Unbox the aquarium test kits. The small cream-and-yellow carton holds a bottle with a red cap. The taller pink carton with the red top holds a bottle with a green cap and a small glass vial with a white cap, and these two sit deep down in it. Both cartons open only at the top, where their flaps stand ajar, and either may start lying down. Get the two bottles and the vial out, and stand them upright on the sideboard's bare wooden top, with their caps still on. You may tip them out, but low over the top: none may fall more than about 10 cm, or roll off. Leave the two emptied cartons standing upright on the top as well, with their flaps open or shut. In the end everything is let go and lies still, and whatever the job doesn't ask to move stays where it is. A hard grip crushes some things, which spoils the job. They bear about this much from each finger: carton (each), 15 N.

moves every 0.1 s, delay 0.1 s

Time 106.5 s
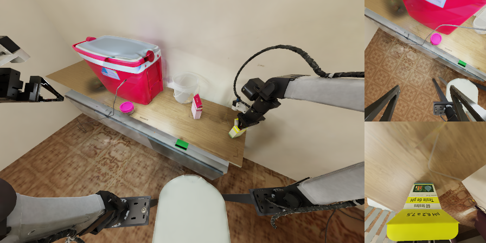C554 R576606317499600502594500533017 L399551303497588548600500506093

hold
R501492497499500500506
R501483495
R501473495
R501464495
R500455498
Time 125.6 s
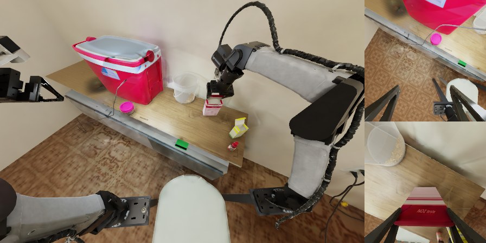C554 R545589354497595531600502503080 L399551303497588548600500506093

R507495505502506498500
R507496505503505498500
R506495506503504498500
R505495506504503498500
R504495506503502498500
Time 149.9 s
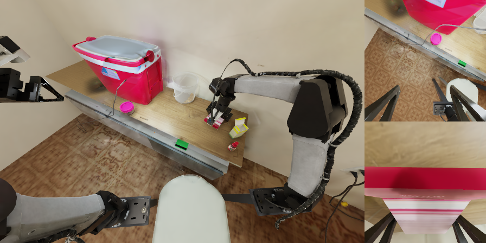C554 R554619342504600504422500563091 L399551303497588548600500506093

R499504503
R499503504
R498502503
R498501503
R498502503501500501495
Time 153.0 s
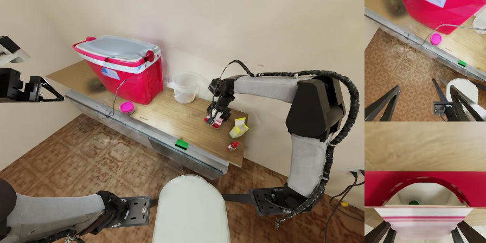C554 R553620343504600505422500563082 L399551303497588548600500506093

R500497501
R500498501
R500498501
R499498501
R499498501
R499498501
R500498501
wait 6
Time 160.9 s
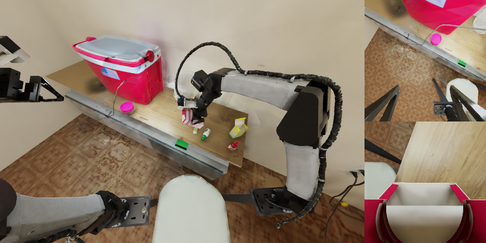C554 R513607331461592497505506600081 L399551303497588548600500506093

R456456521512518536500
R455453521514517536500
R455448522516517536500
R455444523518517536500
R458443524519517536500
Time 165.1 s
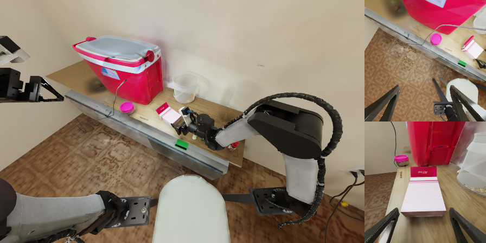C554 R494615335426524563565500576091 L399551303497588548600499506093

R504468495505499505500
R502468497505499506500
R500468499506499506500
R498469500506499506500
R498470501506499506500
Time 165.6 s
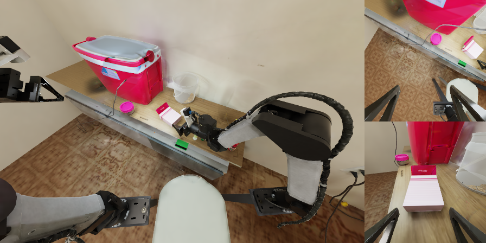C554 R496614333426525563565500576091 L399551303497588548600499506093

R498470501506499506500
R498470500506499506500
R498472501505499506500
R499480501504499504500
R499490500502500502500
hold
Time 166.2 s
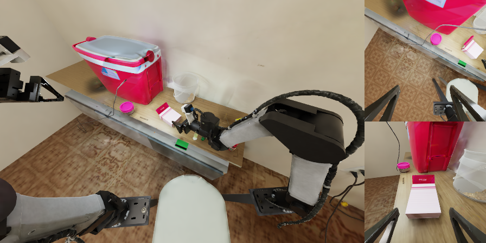C554 R496607334425518564565500576091 L399551303497588548600499506093

R500503499
R500503500
R500503500
R500502499
R500502500
R500502500
R500502500
R500502500
R500502500
hold
R500502500
R500502500
R500502500
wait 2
R500501498499501500500 L502501495499499500500
R500499495499502499500 L504502489499498499500
R503496491498507499500 L512505477497495499500
R506493487496511498500 L519507466496493498500
R506489489497511499500 L518504467497493499500
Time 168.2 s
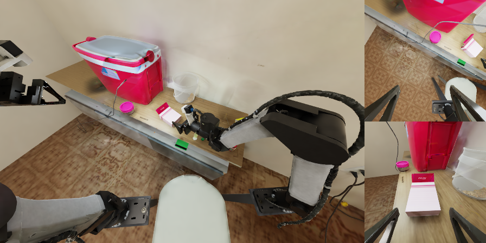C554 R496608332427520565567499574091 L401552300498588547600498508093

R510487489497514500500 L520505467497492499500
R516492488496517499500 L522510468495491498500
R520496484494518498500 L527516465493490496500
R516497489496514498500 L519511475495492497500
R520497488496516499500 L522513478495491497500
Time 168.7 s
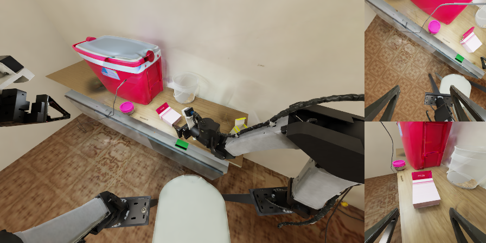C554 R499604325437525574576500565091 L410555287496590543599497516093

R525501484495518498500 L526516479494490497500
R528502478494518497500 L531520477493489497500
R531503474495520498500 L532519480493487498500
R536506475495522498500 L531521483493486497500
R535509478495521497500 L525520487493486497500
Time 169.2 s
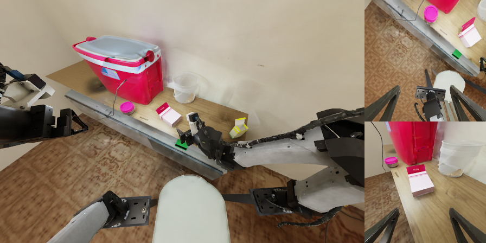C554 R506604316451531582586501551091 L423561281496593537597495523093

R535513480495521497495 L524522492493484497500
R536513481495521497495 L526523497493483498500
R531512485497518498495 L519519499495485499500
R526509490498514498495 L517518504496483499500
R521507494499512499495 L517519510497482500500
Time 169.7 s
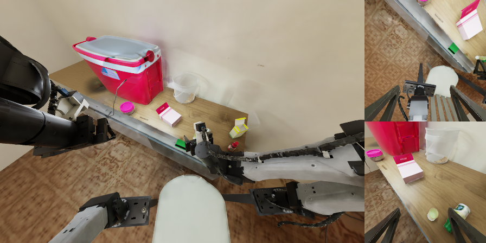C554 R515608308469538587594500534086 L437569279498596528595493531093

R517504495499509499495 L518518510497485500500
R511501496500507500495 L518520515497484500500
R509499498501505500495 L518521519497483500500
R507498499501504500495 L520522520497484500500
R506497499502503500495 L521523524497485500500
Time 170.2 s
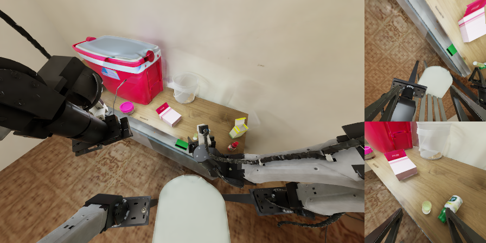C554 R519610306475540588596500527077 L448577283498598521591493542093

R505498499501503499495 L521523526498485500500
R505497499502503500495 L522523528498486500500
R503497500501502500495 L513517520499488501500
R502498500501501500495 L512515522499489501500
R501499500501501500495 L513515525499489501500
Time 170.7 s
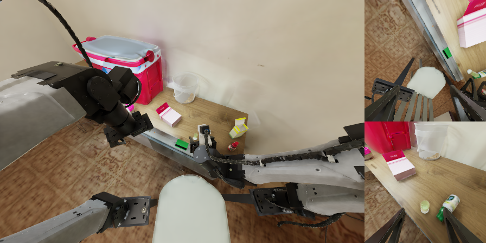C554 R520610306477539589597500525069 L458585292498599516585493552093

R501500500500500500495 L518518532498489501500
R500501500500500500495 L520516538498490500500
R500501500500500500495 L520513540500490499500
R500501500500500500495 L520512540500490499500
R500500500500500500495 L520513539499491499500
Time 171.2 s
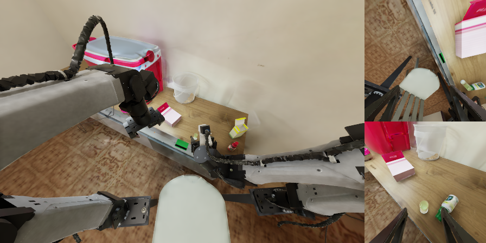C554 R520610306478539589597499524061 L466593305497599510579496561093

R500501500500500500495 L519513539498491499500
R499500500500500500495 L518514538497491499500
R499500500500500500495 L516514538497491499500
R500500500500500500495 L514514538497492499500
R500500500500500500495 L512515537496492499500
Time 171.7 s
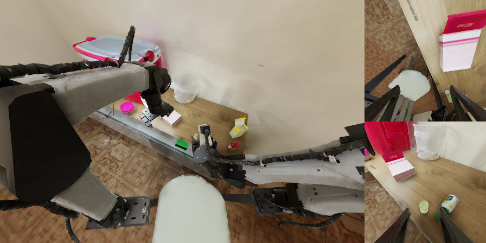C554 R520610306478539589597499524052 L474600321499600507573496568093

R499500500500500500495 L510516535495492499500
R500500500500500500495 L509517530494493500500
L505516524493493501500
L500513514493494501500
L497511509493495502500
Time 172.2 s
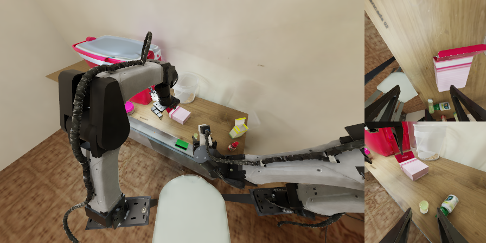C554 R520610306478539589597499524046 L481606338502600507568494573093

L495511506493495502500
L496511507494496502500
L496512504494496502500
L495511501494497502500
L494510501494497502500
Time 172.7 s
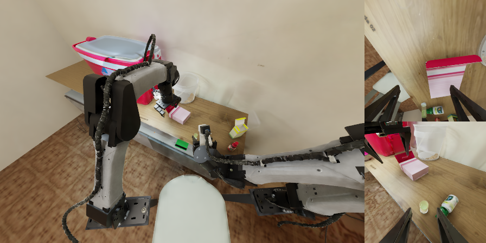C554 R520610306478539589597499524046 L483608344503600505566494575093

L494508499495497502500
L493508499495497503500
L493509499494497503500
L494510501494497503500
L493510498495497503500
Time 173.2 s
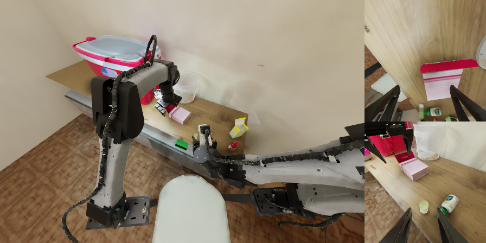C554 R520610306478539589597499524046 L483609346504600504565494576093

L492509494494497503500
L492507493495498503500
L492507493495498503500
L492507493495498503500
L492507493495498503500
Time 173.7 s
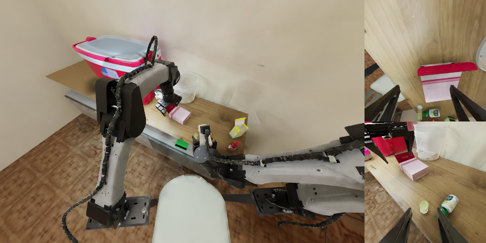C554 R520610306478539589597499524046 L483610347503600503565495576093

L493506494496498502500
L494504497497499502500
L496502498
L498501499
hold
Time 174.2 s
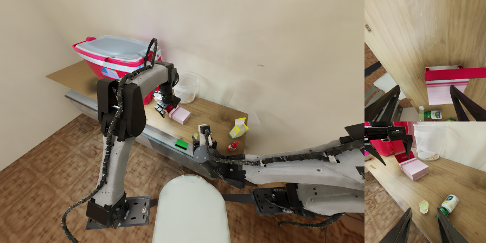C554 R520610306478539589597499524046 L482612345502600499563500577093

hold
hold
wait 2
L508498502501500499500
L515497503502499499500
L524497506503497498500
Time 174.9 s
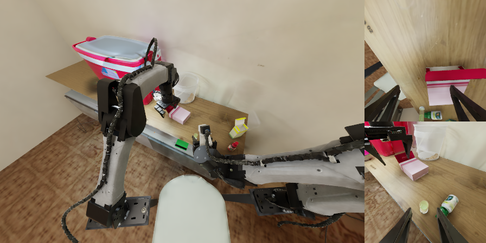C554 R520610306478539589597499524046 L481612346501600500563500578093

L527499506503497497500
L528501505502497497500
L519501502501497498500
L515501502501497498500
L514501501500497498500
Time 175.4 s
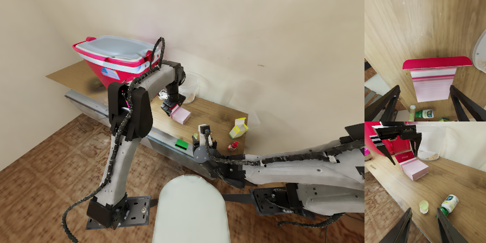C554 R520610306478539589597499524046 L490611348503600504561495579093

L514501502501498497500
L514502503501498497500
L514502501500498497500
L514502501
L514502501
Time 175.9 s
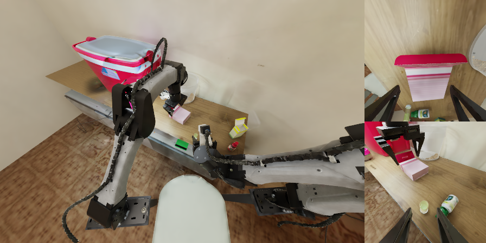C554 R520610306478539589597499524046 L492612350504600505558494581093

L513502500500499498500
L512502500
L509502498
L507501499
L506500499
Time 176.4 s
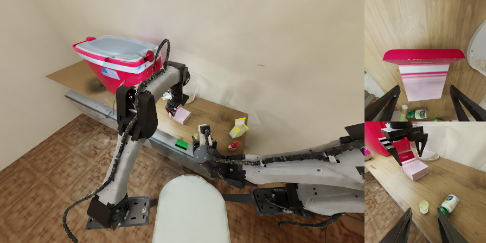C554 R520610306478539589597499524046 L495612350504600506556493582093

L506500499
L505501499
L505501499
L504501499
L503500500
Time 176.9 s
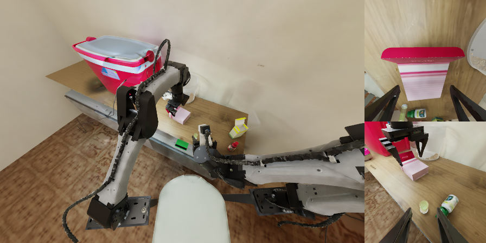C554 R520610306478539589597499524046 L495612350505600506556493582093

hold
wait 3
L500502500
L501504501501500499500
L501507501
L500509500
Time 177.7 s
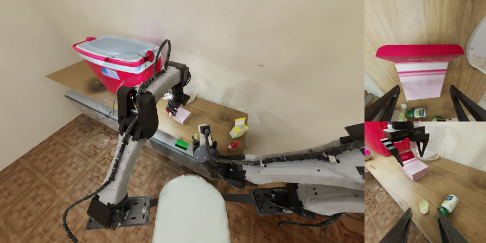C554 R520610306478539589597499524046 L496613350505600505557493582093

L501505502
L501501504503500499500
L502499505504500499500
L501501504503500499500
L501503502
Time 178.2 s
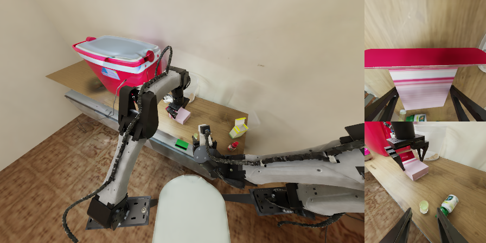C554 R520610306478539589597499524046 L496618350505600504557494582093

L500502503503499499500
L500501503503499499500
L501500503503500499500
L501498504504500499500
L501498503504500499500
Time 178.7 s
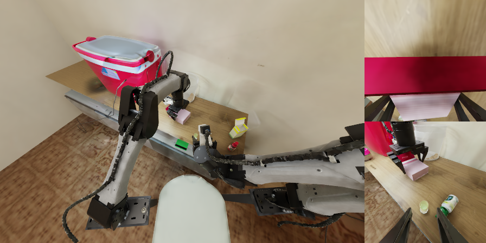C554 R520610306478539589597499524046 L496622349505600503556494582093

L500499502503500499500
L501496503503500499500
L501496503503500499500
L501497503503500499500
L500497503503500499500
L500497503503500499500
L500497502503500499495
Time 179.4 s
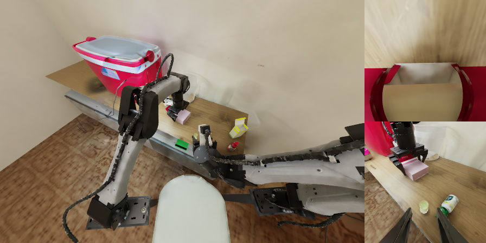C554 R520610306478539589597499524046 L496623349505600503556495582093

L500497503503500499495
L501497503503500499495
L502497504503500499495
L502497504503500499495
L501497504502500499495
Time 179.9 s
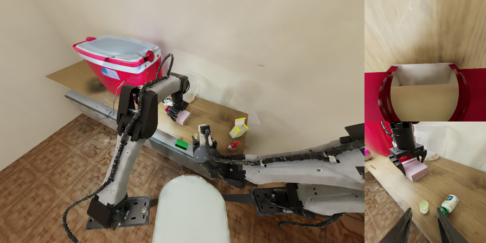C554 R520610306478539589597499524046 L495623348505600503556495582086

L501497504502500499495
L501497503
L501497502
L500498501
L500498500
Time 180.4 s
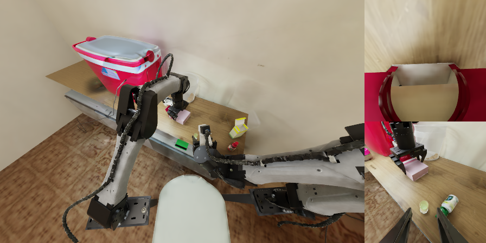C554 R520610306478539589597499524046 L496623349505600505556493582083

L500495500
L500492499
L500491499
L500488500
L500485500
L499484499
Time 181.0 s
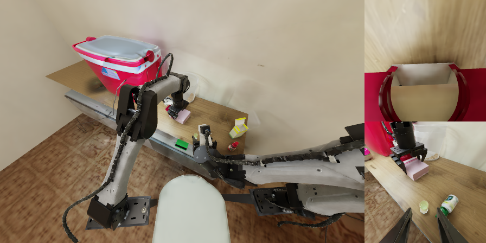C554 R520610306478539589597499524046 L496622350506600507556491582083

L498486495
L497488492497500501500
L497487493497500501500
L497488493497500501500
L497489494
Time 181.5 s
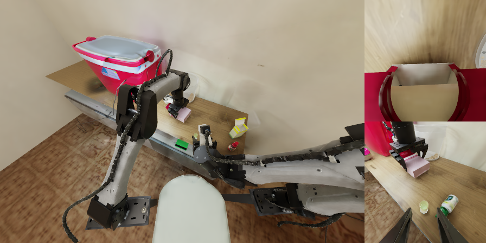C554 R520610306478539589597499524046 L497619351507599508556490582083

L497493493497500502500
L497495493497500502500
L497494494
L497497495
L497499495
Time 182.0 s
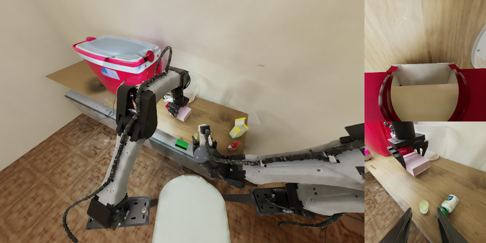C554 R520610306478539589597499524046 L497617351507600507556490582083

L498501497
hold
hold
hold
hold
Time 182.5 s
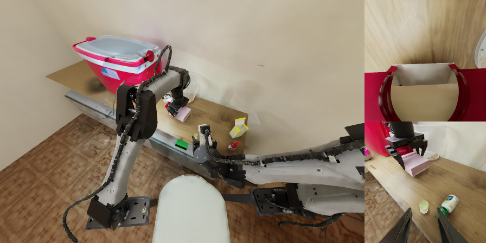C554 R520610306478539589597499524046 L496616350506600505556492582083

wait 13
L497495502502502503500
L495489503504504506500
L490482505507507510500
L485478504509510514500
L480474503511513518500
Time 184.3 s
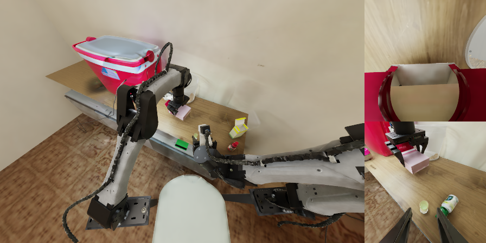C554 R520610306478539589597499524046 L495614352501599511559491580083

L478468504514514519500
L477462507517515519500
L478459511520516518500
L479462515521516518500
L480465516522516518500
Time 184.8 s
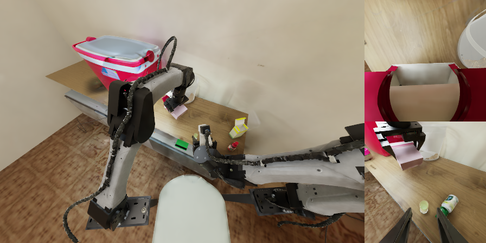C554 R520610306478539589597499524046 L489608352482595525572495569083

L482468517523515517500
L483469517524515516500
L485468519525515515500
L486466521526515514500
L487466523527515512500
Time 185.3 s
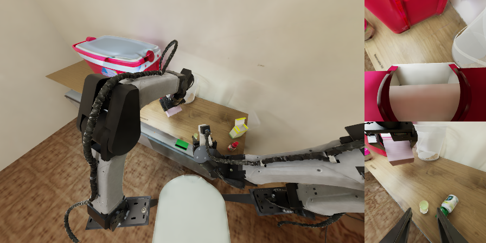C554 R520610306478539589597499524046 L482604354471583548585499553083

L487466522527514512500
L489466522527513510500
L491466521528513509500
L491466521528513508500
L490465520528512508500
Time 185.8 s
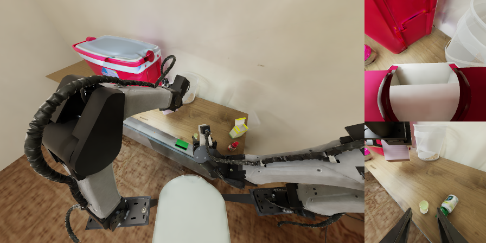C554 R520610306478539589597499524046 L479602357472566570593501536082

L491464520528511507500
L492463519529511506500
L493463518529511505500
L494462516529512504500
L496463516529513503500
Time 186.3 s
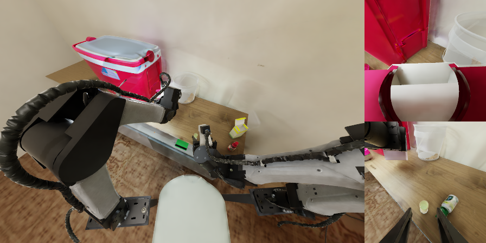C554 R520610306478539589597499524046 L475602360477546586597503524082

L498466514529513502500
L500472512527513502500
L501480510525512502500
L502487507522511502500
L501488505520510502500
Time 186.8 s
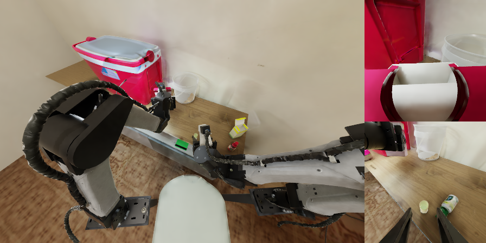C554 R520610306478539589597499524046 L473598365488523597599502512082

L501489503518509502500
L500490502517508501500
L500493500514507501500
L500497499511505501500
L500499497509504501500
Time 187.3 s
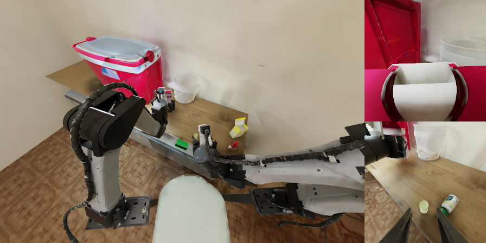C554 R520610306478539589597499524046 L473602367494510599600502505082

L500500497508503501500
L499498497507503500500
L499497497506502500500
L498496497506502500500
L498498497505502501500
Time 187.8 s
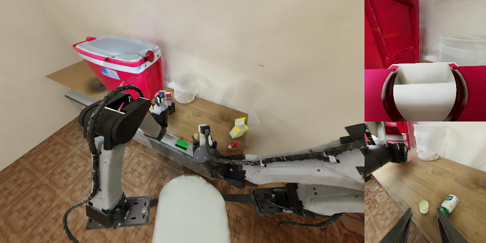C554 R520610306478539589597499524046 L474605367496507600600501504082

L498498497505502501500
L498498497504502501500
L498497498505502501500
L498496498505502501500
L498495498505502501500
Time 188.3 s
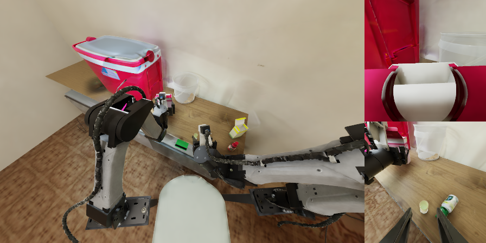C554 R520610306478539589597499524046 L474608366496507600600501504082

L498491498505502501500
L498489498505502500500
L498490498505502501500
L498490498505502501500
L498492498504501501500
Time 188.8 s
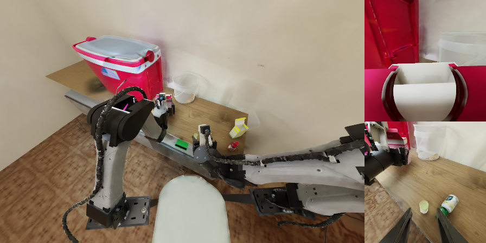C554 R520610306478539589597499524046 L473608366497506600600502503082

L499495498
L500498498
hold
hold
hold
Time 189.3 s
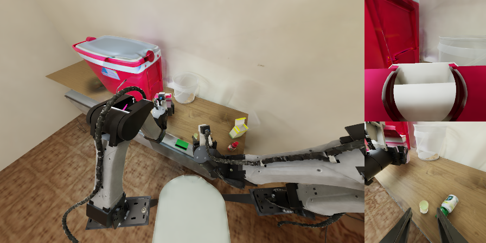C554 R520610306478539589597499524046 L473606366498503600600502502082

hold
L500503500
L501505500
L501507500
L501509500
L502508500
L502506501
L502504501
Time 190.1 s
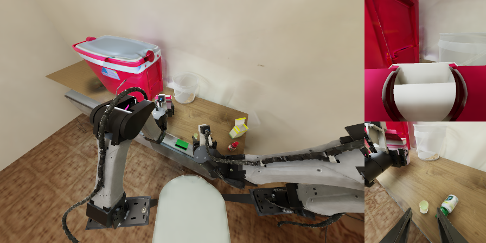C554 R520610306478539589597499524046 L473609366498504600600503502082

L502503501
L502502501
L502502501
L502502501
L502502501
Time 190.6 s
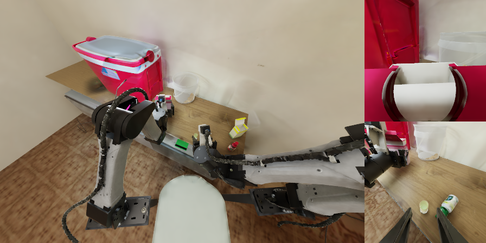C554 R520610306478539589597499524046 L473609365498503600600502502082

L502502501
L502502501
L502502502
L501502502
L501502501
L500502500
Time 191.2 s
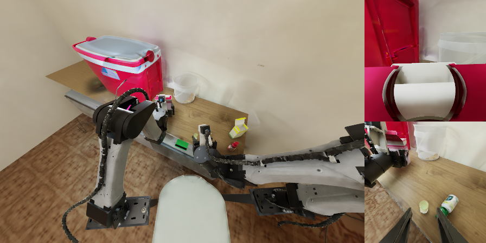C554 R520610306478539589597499524046 L473609366498502600600502502082

L500502500
L500502500
L500502500
hold
hold
L500502500
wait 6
L500502500499500500511
L500502500499500500511
L500500500499500500507
L500496500
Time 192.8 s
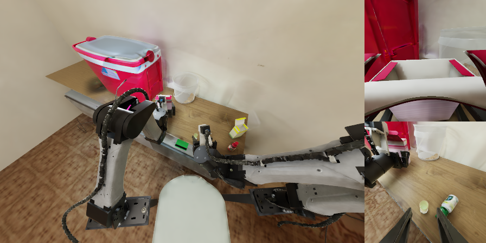C554 R520610306478539589597499524046 L473611366497505600600503502092

L500494500
L500493500503500498500
L501492496503501498500
L501491492503501499500
L501490485
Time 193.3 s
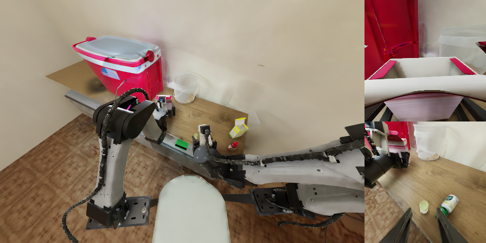C554 R520610306478539589597499524046 L473611366497505600600503502093

L502488480
L502481476503500499500
L502472475505500498500
L500465473505499497500
L499464472502499497500
